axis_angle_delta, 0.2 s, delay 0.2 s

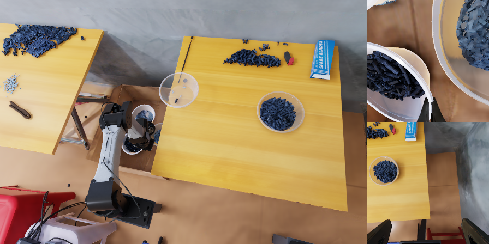R 269 -347 811, 47 0 -88, -2 -100 -1, 92. L 296 453 66, 3 28 -96, -9 -95 -28, 4. Camera 65 20 1221, 33 20 -92, 24 -96 -12

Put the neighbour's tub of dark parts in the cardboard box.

right position: 0.0 0.0 0.0
left position: -0.5 -0.1 -0.1; rotation: 0.03 0.78 0.63 0.8; gripper: 0.0
